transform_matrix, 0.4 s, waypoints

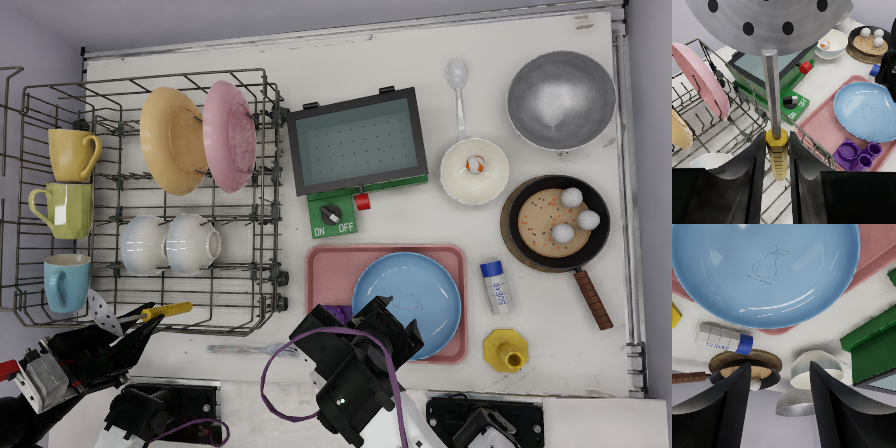R 200 -163 153, 14 -5 -99, 72 69 7, 47. L 215 157 331, 70 -70 -13, -71 -71 -1, 16. Camera 288 -206 876, 8 19 -98, 0 -98 -19
right matrix: -0.676 0.723 0.141 0.200 0.725 0.687 -0.046 -0.163 -0.130 0.071 -0.989 0.153; gripper: 0.047
left matrix: 0.088 -0.707 0.702 0.215 -0.096 -0.707 -0.700 0.157 0.992 -0.006 -0.130 0.331; gripper: 0.016

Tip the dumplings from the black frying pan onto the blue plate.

right matrix: -0.368 0.926 0.084 0.220 0.925 0.374 -0.072 -0.223 -0.098 0.052 -0.994 0.153; gripper: 0.046
left matrix: 0.088 -0.706 0.703 0.214 -0.095 -0.708 -0.700 0.157 0.992 -0.005 -0.129 0.331; gripper: 0.000
